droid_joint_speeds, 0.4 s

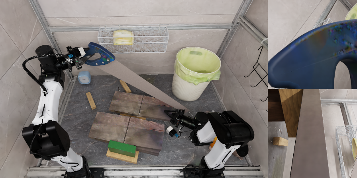R joints 6 100 12 88 -55 -90, 293 -136 149, 48 88 0, 1 -1 100, 19. L joints 14 92 92 5 69 42, 435 247 471, 57 -82 3, -55 -41 -72, 27. Camera -134 34 876, 64 1 -77, 0 -100 -2

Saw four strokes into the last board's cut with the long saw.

[0.00, 0.00, 0.00, 0.00, 0.00, -0.01, 1.00, -0.20, -0.18, -0.34, 0.08, -0.22, 0.09, 1.00]
